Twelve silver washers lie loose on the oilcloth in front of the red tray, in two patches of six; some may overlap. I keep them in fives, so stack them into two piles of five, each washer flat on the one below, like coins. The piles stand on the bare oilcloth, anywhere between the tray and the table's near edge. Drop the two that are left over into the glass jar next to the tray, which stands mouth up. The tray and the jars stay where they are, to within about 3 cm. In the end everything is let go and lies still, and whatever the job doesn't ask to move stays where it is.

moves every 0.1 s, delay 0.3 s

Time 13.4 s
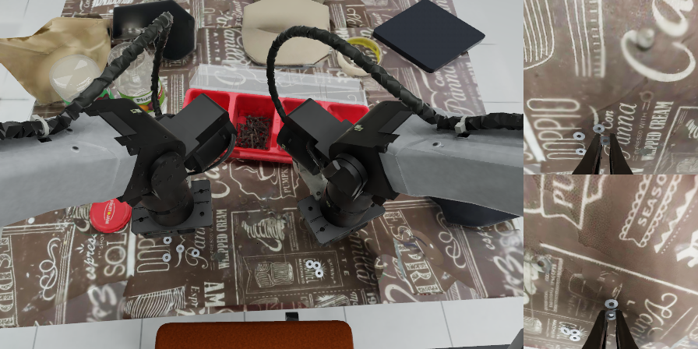C565 R529640290502600500588499547011 L472639289501600497599500512010

R500499504 L494503498
R500499503 L494503498
R500498503 L493503498
R500498503 L493503498
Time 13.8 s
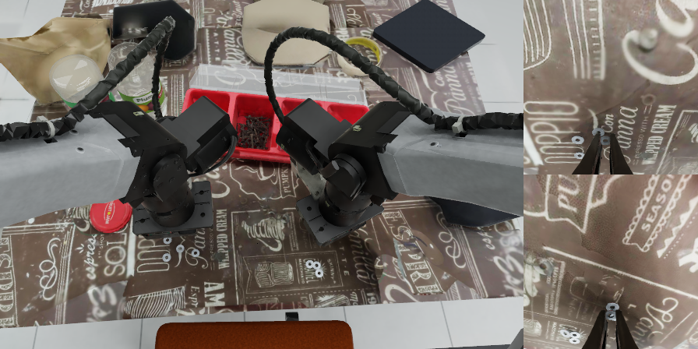C565 R528641290501600500587499549011 L472640289501600497599500512010

R501499503 L493502498
R501498503 L493503498
R501499503 L493503498
R501499503 L493503498
R501498503 L493503498
R501498503 L493502498
R501498503 L493501499
R501498503 L496500500
R501498503 L497500499
R501499503 L497500499
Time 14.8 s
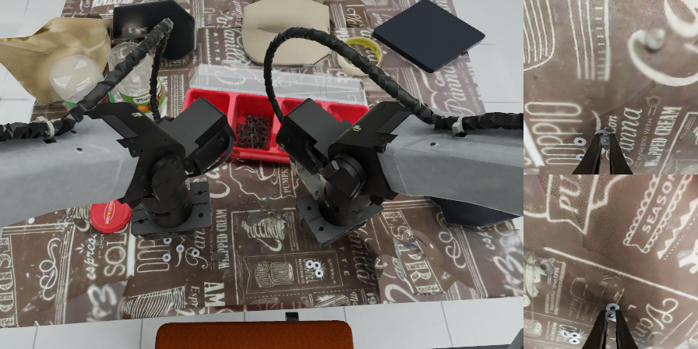C565 R528641290501600501587499549011 L471641289500600496599500513010

R500498503 L497500499
R499498502 L497500499
R499498501 L497500499
R499498502 L497500499
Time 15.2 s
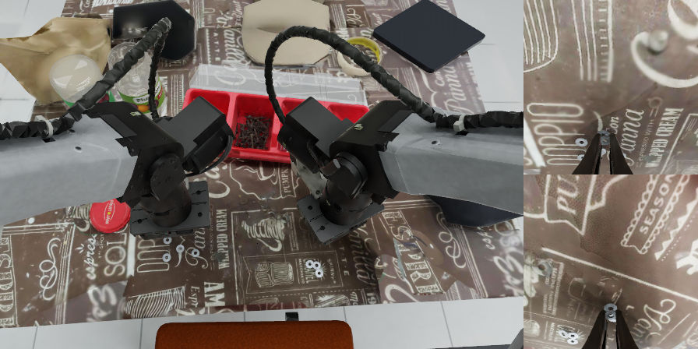C565 R529641291501600501587499550011 L471641289500600496599500513010

R499499502 L498500499
R499498501
R499498501
R499499501
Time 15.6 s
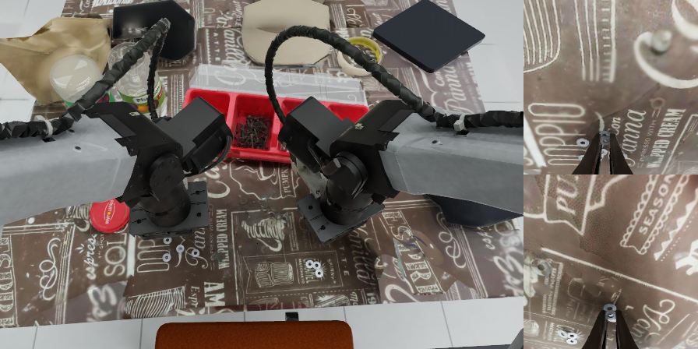C565 R529641291501600501587499550011 L471641289500600496599501514010

R499498501
R499498502
R499499501
R499498501
R498498502
R498498502
R498498502
R498498502
R498498502
R498498502
R498498502
R499499501
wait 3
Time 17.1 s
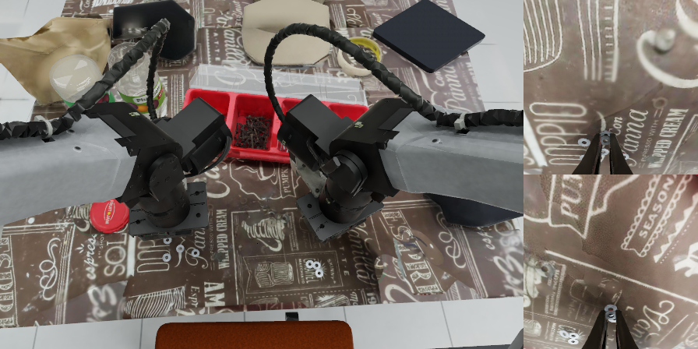C565 R528640292500600501587499550011 L470641289500600496599501514010

R501500500500500500509 L500499500500500500514
R501500500500500500509 L500499500500500500508
R500500500500500500507
hold
hold
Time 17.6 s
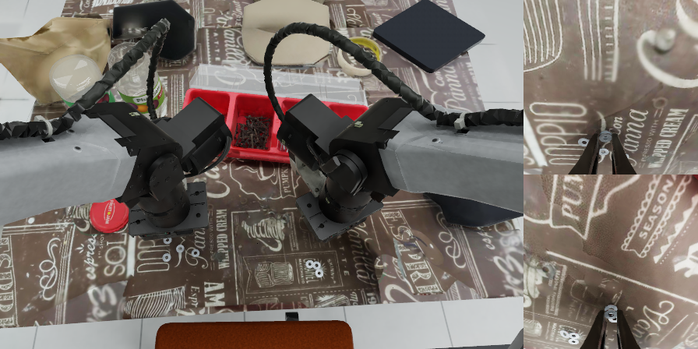C565 R528640292500600501587499550016 L470641289500600496599501514018

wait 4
R501496500 L501495501
R500492500 L501491501
R503487497500496500505 L505487495500493500505
R505483495501492501505 L510485489501487499505
R507482492502489501500 L514486485501481498500
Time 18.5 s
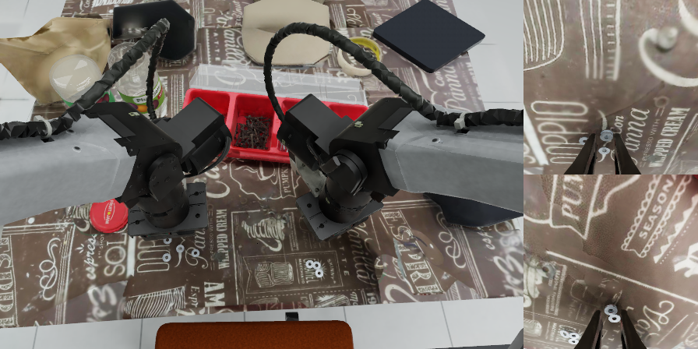C565 R528640292500600501587499550019 L470641289499600495599502514019

R507481491503487502500 L517488481501478498500
R510489488502487501500 L513495479500477499500
R513497485500487500500 L509501478499478501500
R513502485499489499500 L505505480498481501500
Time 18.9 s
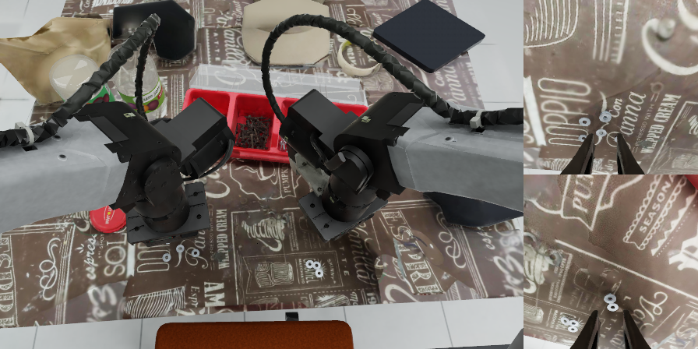C565 R529637291500600501584499555023 L471637286500600496598501522023

R507504491500491500500 L504508488499484501500
R501504497501493501500 L504509495499487500500
R498505501502495502500 L506509500500490499500
R496507502502495502500 L507511502501492499500
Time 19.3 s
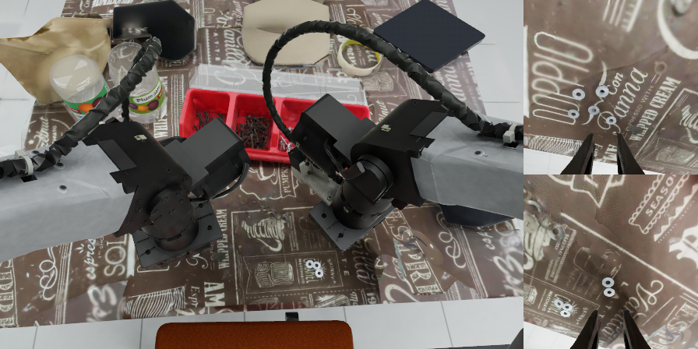C565 R532636288500600502576499564023 L475636280501600497591500542023

R497509502502496502500 L507514502500493499500
R497511501501496501500 L506516501500494500500
R498510500501497501500 L505515500499496501500
R499507500 L504513499499497501500
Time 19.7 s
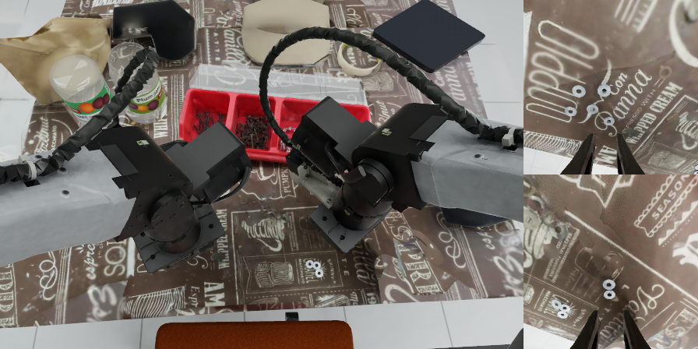C565 R531637289498600503573499568023 L476636280503600498586499551023

R500505499 L503511498
R500504498 L502510497
R501504497 L501510497
R501504497 L501510496
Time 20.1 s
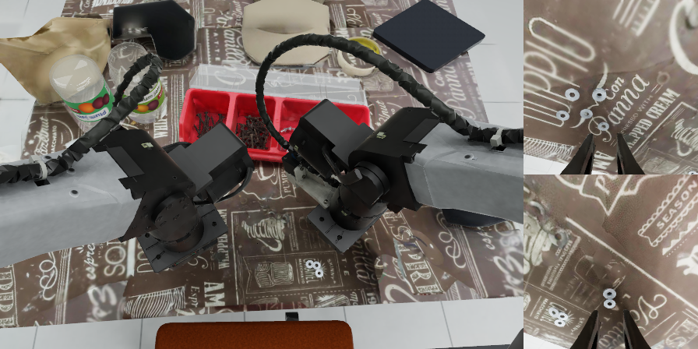C565 R531638290498600504572499570023 L477638281504600499584497554023

R502504497 L501510497
R501504497 L501510496
R501504497 L501510496
R501504497 L501510496
R501504497 L501510496
R501504497 L501510496
R501503497 L501510496
R501502498 L501510496
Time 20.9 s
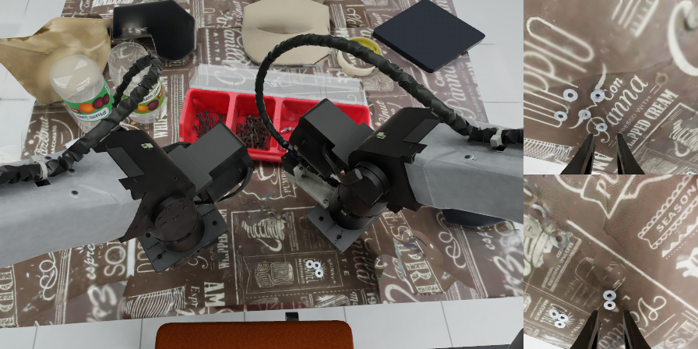C565 R530638290497600505571499570023 L477638281504600499583497555023

L500508497
L500505498
hold
hold
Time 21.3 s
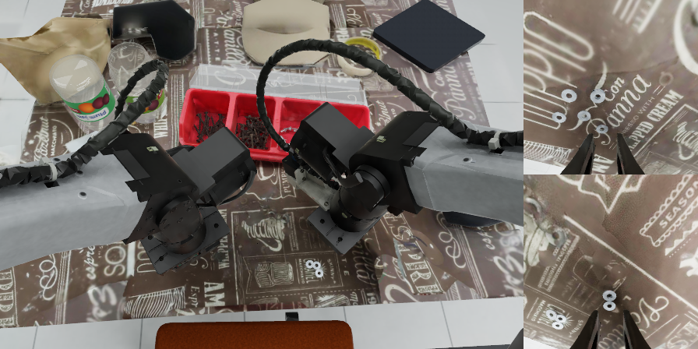C565 R531639289497600504571499570023 L477639281504600499584498555023

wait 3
R500503498499500499500 L499504499499500501500
R501507496498500498500 L498507498498500502500
R502510496497500497500 L497509498498500503500
R503513494496500496500 L497509497497500503500
R503510495496500496500 L498506498
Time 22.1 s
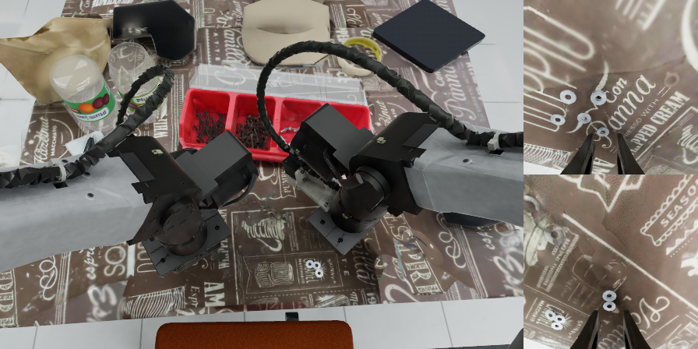C565 R531640289498600504571499570023 L477641280503600498584499555023

R502507496497500497500 L498507498
R501504497498500498500 L498506498
R500503498 L498504499
R500503498499500499484 L499504499499500501484
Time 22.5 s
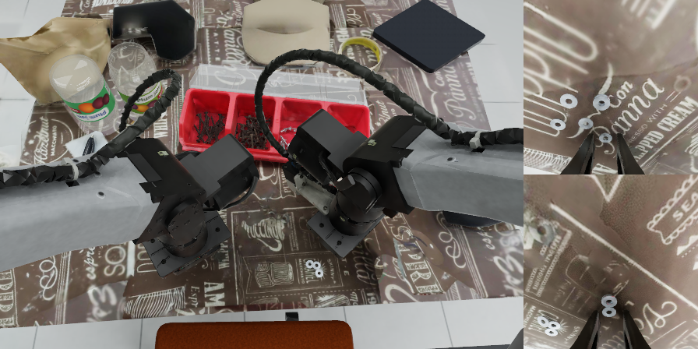C565 R532642288500600502571499570023 L477642280501600496584501555023

R500502498499500499484 L499503499499500501484
R500502498499500499493 L497503498499500502492
R500501498 L497500498
L497500498
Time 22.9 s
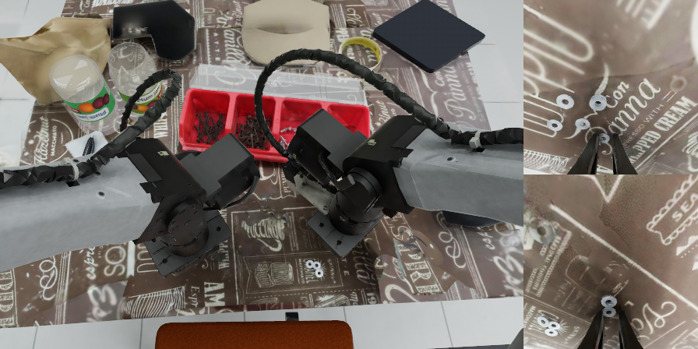C565 R532642288500600502571499570015 L477642280502600497584500555015

R499500499500500500500 L498499498
R499498499 L499484499500500500500
R498496500501500501500 L500469500501500499500
R498496500 L501469501
R500495497 L500472506502504497500
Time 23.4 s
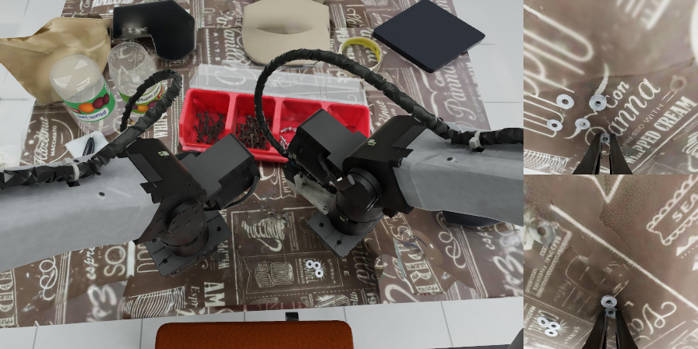C565 R532642288500600502571499570010 L477642280501600497584500555010

R502494495 L496482508501508498500
R502482495502500502500 L491488509500512499500
R501471497503500503500 L491489512500514499500
R498473500502507502500 L491489514501515498500
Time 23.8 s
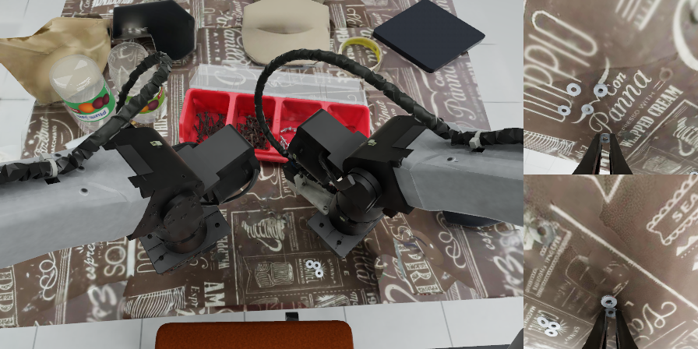C565 R532642288500600502571499570010 L477637280501600497584501554010

R496481502500513501500 L492489514501516498500
R494490504498519500500 L492489514501516498500
R494494504498523499500 L492489514501516498500
R492495506498525499500 L494487516502516498500
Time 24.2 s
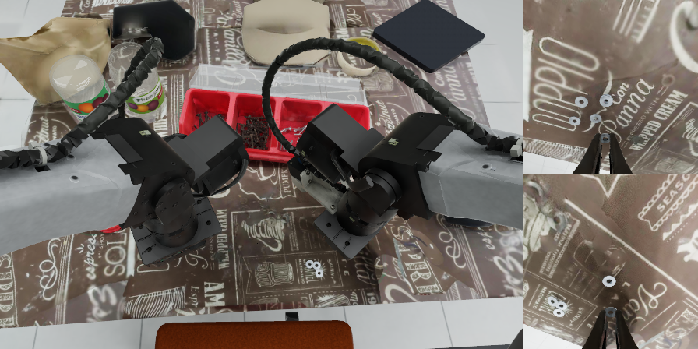C565 R532637288498600504573499569010 L474637282500600495590502544010

R490494507498525500500 L496486518502516497500
R491498506498521500500 L499491515502514497500
R494503503498516499500 L501497511501512498500
R497507500498512499500 L502501507501509499500
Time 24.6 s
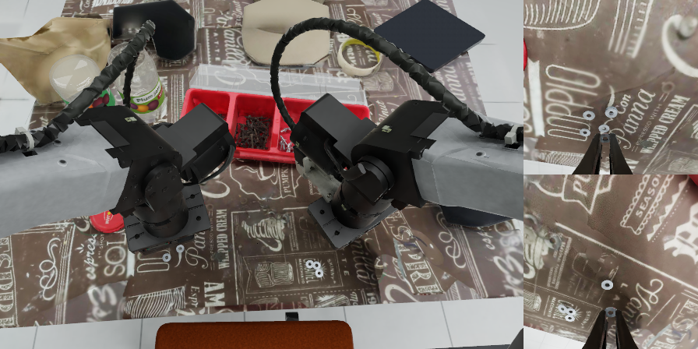C565 R531635289499600504584499554010 L470637285499600495595503531010

R497507500498509499500 L502504507501508499500
R496507501499508500500 L503505507501506499500
R496508501499507500500 L502506507501506499500
R496509501499507500500 L501507506500506499500
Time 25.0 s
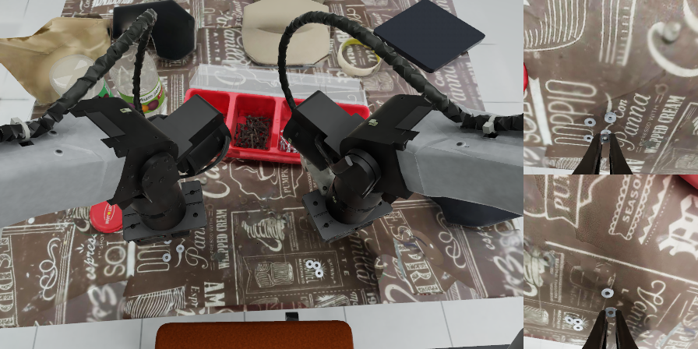C565 R530637290501600502591499541010 L470637287499600495598502521010

R497507501499505500500 L501505505500505499500
R497504500499504500500 L500502504501503499500
R498502499500503500500 L499500503
R498501499 L499499503
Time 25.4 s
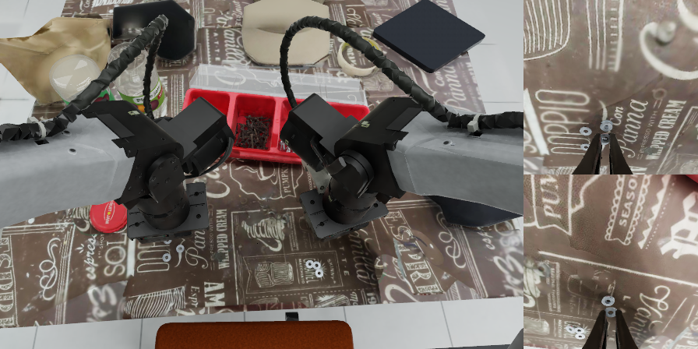C565 R529639291501600502593498537010 L470639288499600495599502516010

R498502499 L499498504
R499501498 L500498504
R499501498 L500498504
R499501498 L500498504
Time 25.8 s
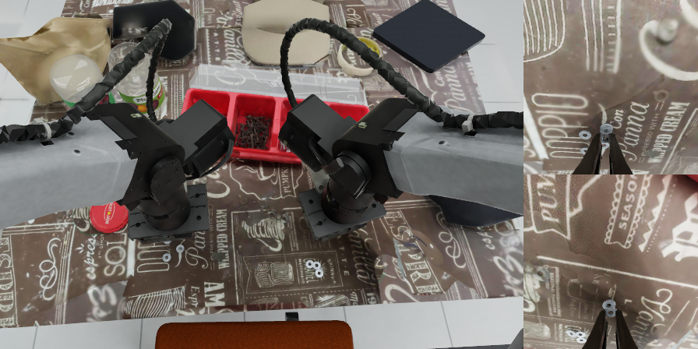C565 R529639291501600502594498535010 L470640288498600495599502515010

R499501498 L499498504
R499501498 L499498503
R499501498 L499498503
R500501498 L499498503
R500501498 L499498504
L500498504
L499498503
L499498503
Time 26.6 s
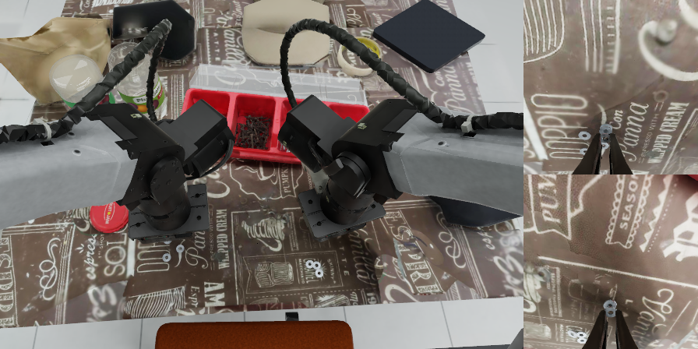C565 R529639291501600502594499535010 L470640288499600495599502514010

L499497504
R500501499 L500497504
L500497504
L500497504
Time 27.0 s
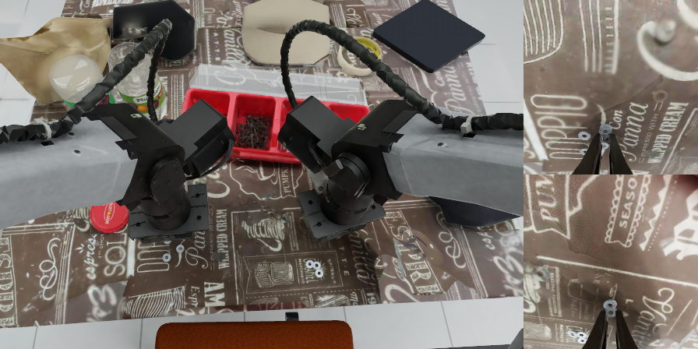C565 R529640291501600502594498534010 L471640288499600495599502514010

L500497504
L499497504
L500497504
L500497503
L501497502
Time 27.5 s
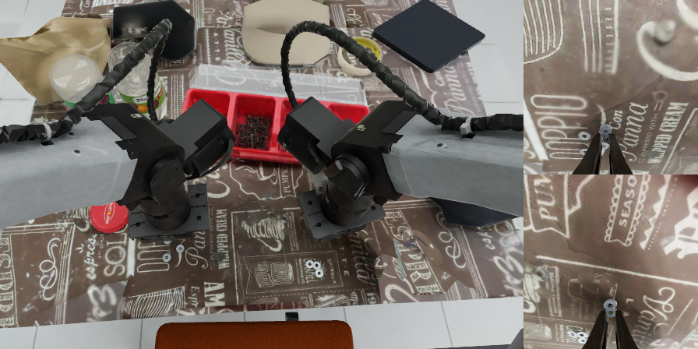C565 R529640290501600502594498534010 L470640288499600495599502514010

L501497502
L501497502
L501497502
L501497502
L501497502
L501497502
L501497502
L501497502
L502497502
L502497502
L501498501
hold
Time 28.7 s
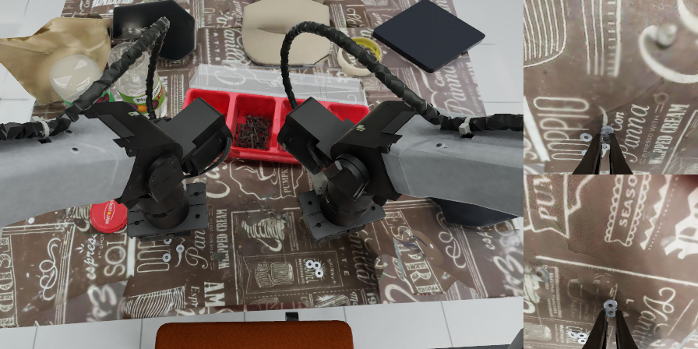C565 R529640290501600502594498534010 L470640288499600495599502514010

hold
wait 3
R500500500500500500509 L500498500500500500509
R500500500500500500509 L500498501500500500509
R500500500500500500507 L500498501500500500506
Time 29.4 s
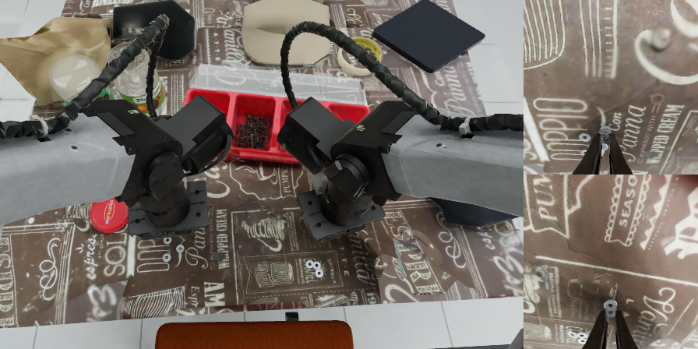C565 R529640290501600502594498534010 L470640289499600496599501514010

L501498501
R500496500 L500495500
R500492500 L500491500
R498489488500500501509 L497489492500507499505
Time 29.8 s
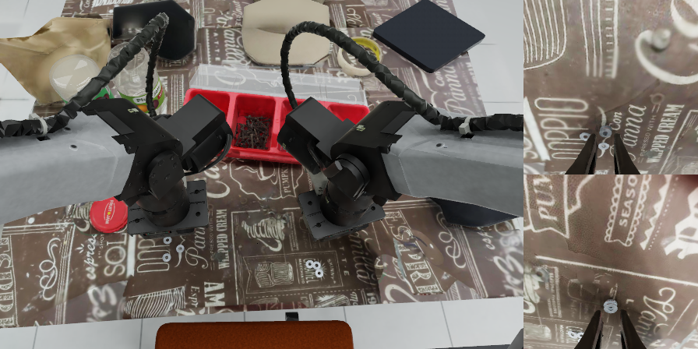C565 R529640290501600502594498534019 L470639289499600496599502514018

R496485476500500501509 L494488485501513499505
R494484466501500502505 L491491477501519499500
R495484463 L488497471499522501500
R498488475500503502500 L490502477498517501500
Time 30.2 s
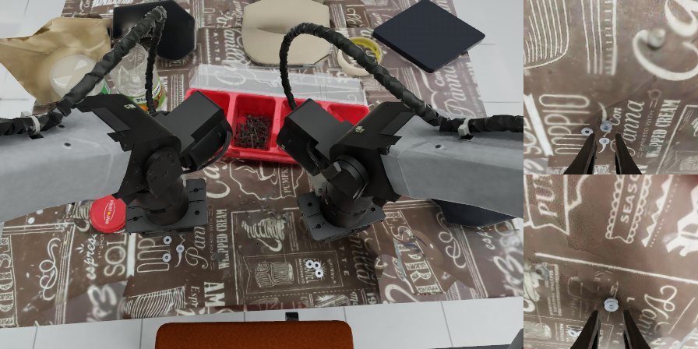C565 R528640289502600501594498534025 L470637289500600497599501511021

R501493479500504501500 L492505478498516502500
R502496480500504500500 L492506479498515501500
R502496479500504500500 L492507478498514501500
R500495483500503501500 L494505482499512501500
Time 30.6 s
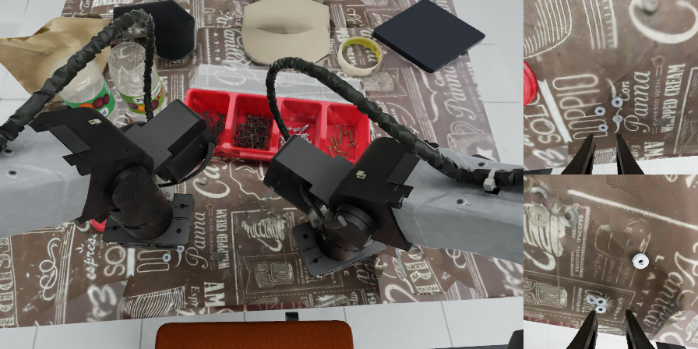C565 R526637279501600502593499537027 L467634284500600498600500495022

R499497493501503502500 L499508489500511500500
R498500499501503502500 L503511494500509500500
R495502502502502503500 L504513498500508499500
R493503503502502503500 L505513500500508499500
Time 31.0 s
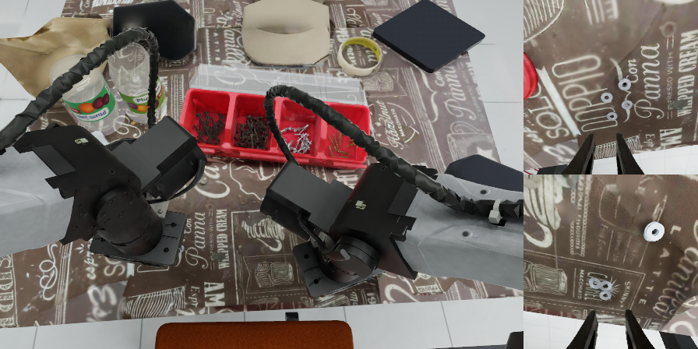C565 R527638272502600501593498536027 L464635279499600497599501484022

R493505504501501503500 L505515499500508500500
R493506504 L504517499499507500500
R495505503 L503517497499506501500
R497502502 L502514496499504501500
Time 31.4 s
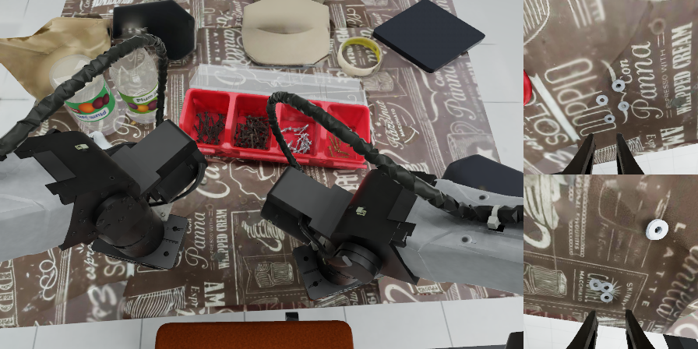C565 R526639272501600502594499535027 L465635280500600499597500477022

R498500502 L502512495499503501500
R498499501 L501510495
L500510494498502501500
L500510494498502501500
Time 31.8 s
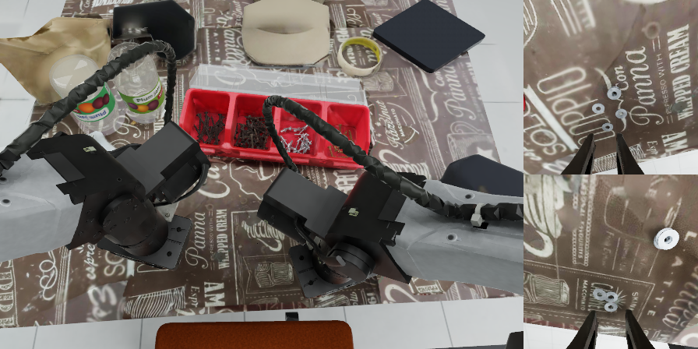C565 R525640273500600502594499535027 L465637281501600500596499473022

L500510494498502501500
L500510494498501502500
L499510494498501502500
L499510494498501502500
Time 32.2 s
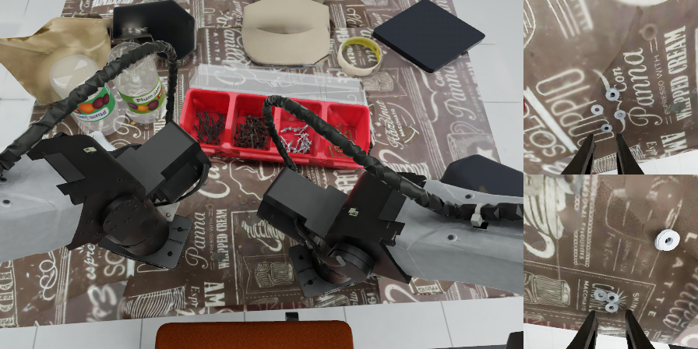C565 R525640273500600503594499535027 L466637281501600500596499472022

L500510494498501501500
L500510494
L500510494498501502500
L499510494498501502500
L499506494498501502500
L500502494
L500495494498501501500
L500487494499501500500
L502492496
L503499497
L503507497
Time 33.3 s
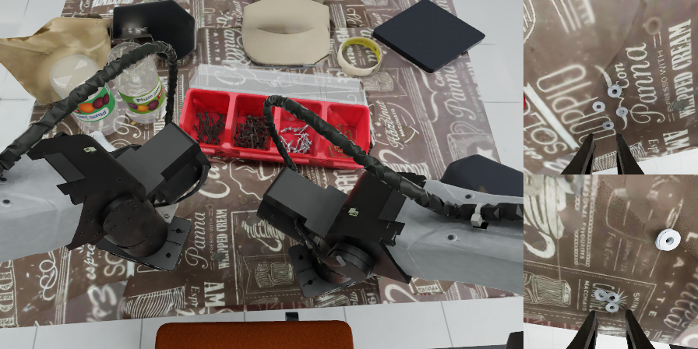C565 R525640273500600502594500534027 L465637280500600498596500472022

L503511497
L503514497499501501500
L502517496
L501519495497501502500
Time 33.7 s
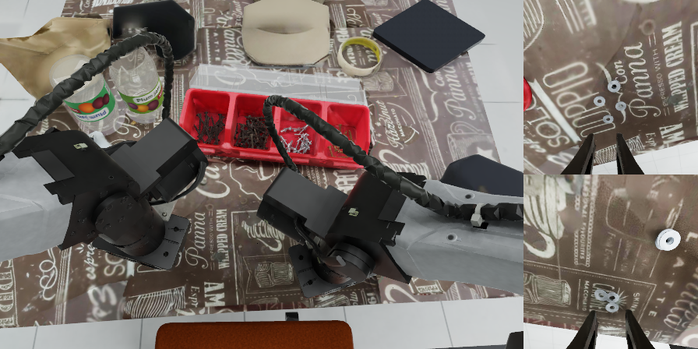C565 R525640273500600502594500534027 L465635280501600500596499472022

L500517495497501502500
L500514495
L500511495
L500510494
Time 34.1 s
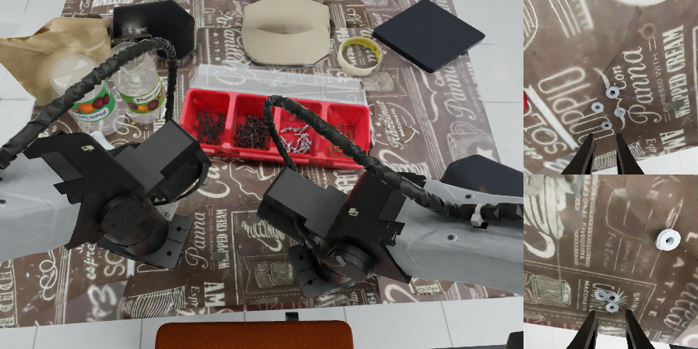C565 R525640273500600502594500534027 L466637281501600500596499472022

L500510494
L500510494
L500510494
L500510494
L500510494
L500509494
L500505496
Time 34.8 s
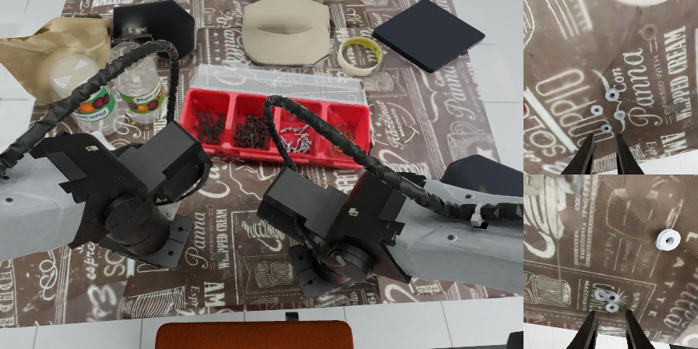C565 R525640273500600502594500534027 L466637281501600499596499472022

L501502498
hold
hold
hold
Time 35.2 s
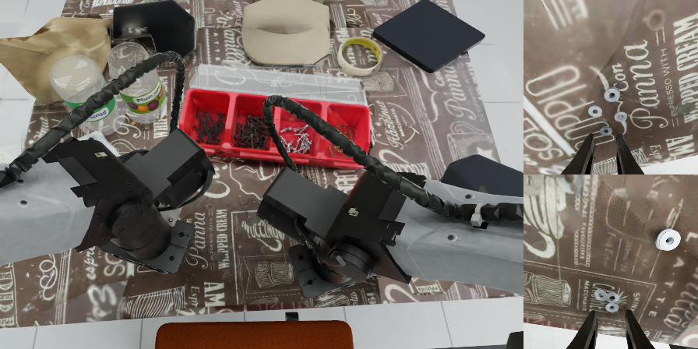C565 R525640273500600502594500534027 L466640280499600498596500471022

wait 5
R502503500499500499500 L499503498499500501500
R504507499498500497500 L498506497498500503500
R505510498497500496500 L496510496496500504500
R506513497497500494500 L495511496496499504500
R506513497497500494500 L496508497497499503500
R506511497497500495500 L497506498497499503500
R504507499498500497500 L497505498498499502500
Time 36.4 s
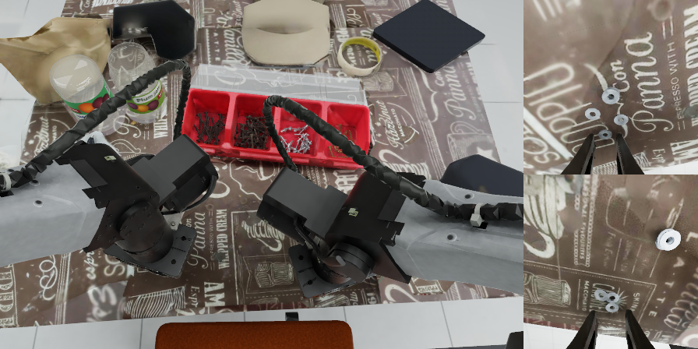C565 R525641273500600502594499534027 L465642278497600495596502470022

R503506499 L498504498
R503505499498500498480 L498503499499499501484
R503505499499500498480 L498503499499499501484
R503504499499500498491 L497502499499499502493
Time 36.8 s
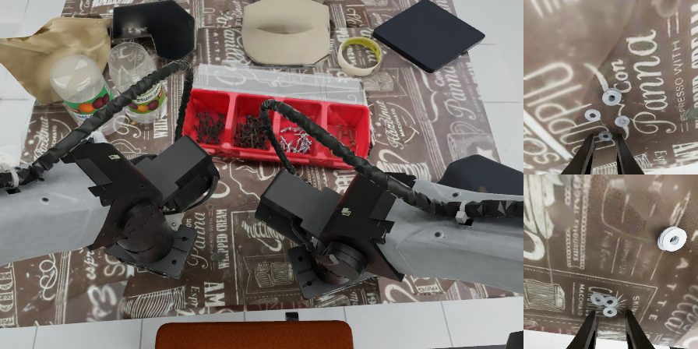C565 R525642273502600501594498534027 L465642278496600495596502470022

R503504499 L496502499
R502503499 L496501500500499502500
R502502499499500499500 L497500500
R500485500501500501500 L498483502502499499500
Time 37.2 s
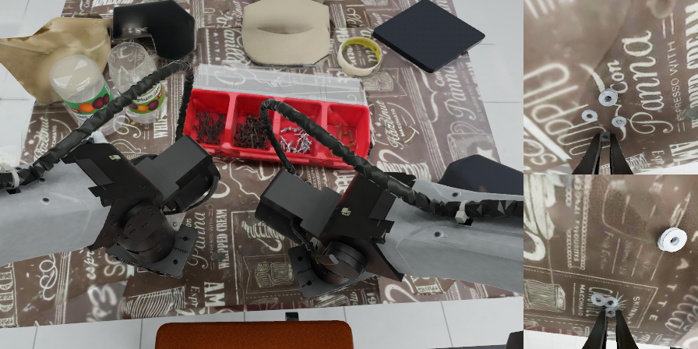C565 R525642273502600501594498534011 L466642278497600494596501471011

R497468501502500503500 L500466505504500497500
R501470512502493503500 L502466511504500497500
R509481522500487500500 L506472519504500497500
R519499526498481495500 L506485521502500499504
R522506527497476493500 L503493520
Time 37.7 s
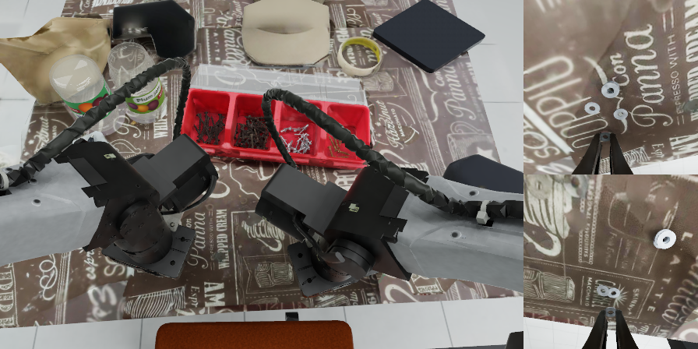C565 R523637274498600503594501535011 L466639278498600495596501471011

R517506525497474494500 L502495521
R512504523498476495500 L504493521
R509503519498478496500 L504492520
R507504512498483496500 L503492515
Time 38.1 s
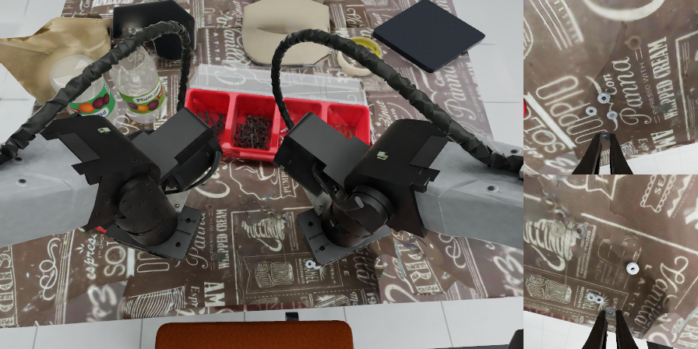C565 R526633284496600505589501545011 L468635283500600497596500471011

R507510504497486496500 L500499510
R506515499496488495500 L498503507
R505518497496490495500 L498506506500500501500
R504519498497492496500 L498507507
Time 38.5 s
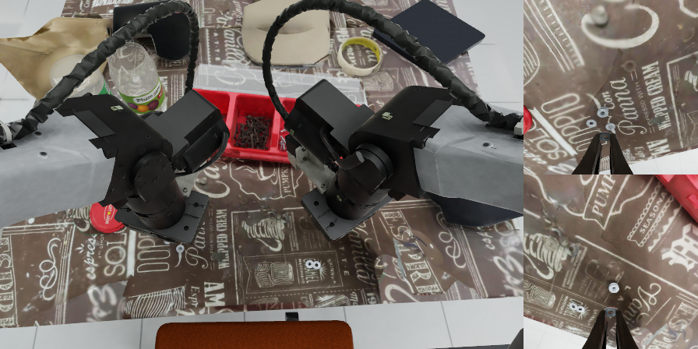C565 R528632291496600506580500560011 L470634287500600497596499470011

R504518499497493497500 L498508506500500501500
R504518498497493497500 L498508506
R505520497497493496500 L497509505
R507518496497495496500 L497506505
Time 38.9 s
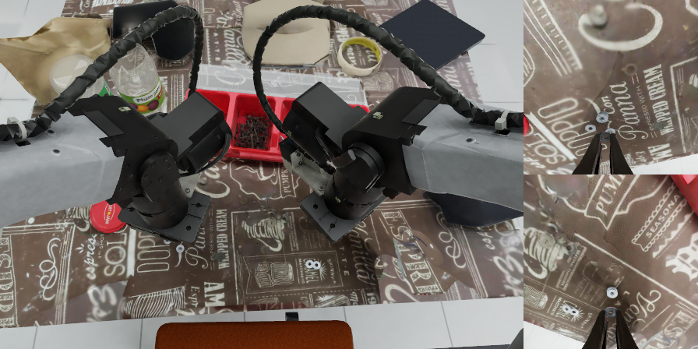C565 R528634291497600504576500565011 L470636288499600496595500470011

R507515495497496496500 L497503504
R507512495497497496500 L497501505
R507512495497497496500 L496501504
R507512495497498496500 L496501504
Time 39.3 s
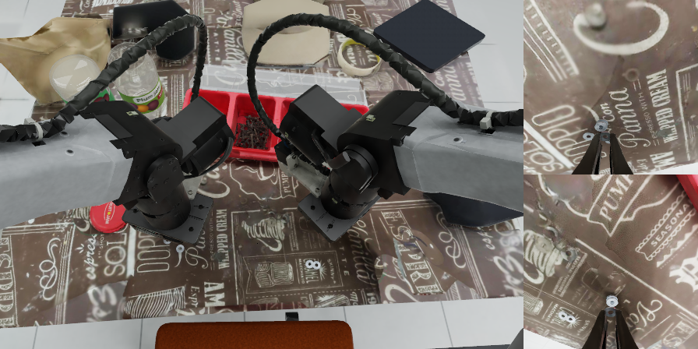C565 R528636292497600504573499569011 L471639288498600496595500470011

R507512495497498496500 L496501503
R507512495497498496500 L496500504
R507512495497498496500 L496500504
R507512494497498496500 L496500503
R507512494497498496500 L496500503
R506510495497498497500 L496500503
R505508496498499497500 L496500503
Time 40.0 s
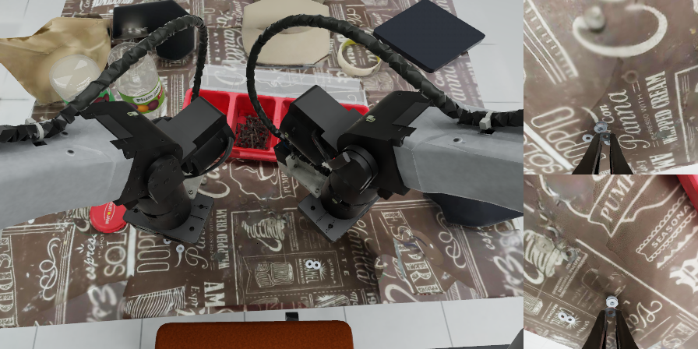C565 R528636292497600504572499569011 L471639288499600496595500470011

R505507497498499497500 L496500503
R505507497498499497500 L496500503
R505507496498499497500 L497500503
R505507497498499498500 L498500502
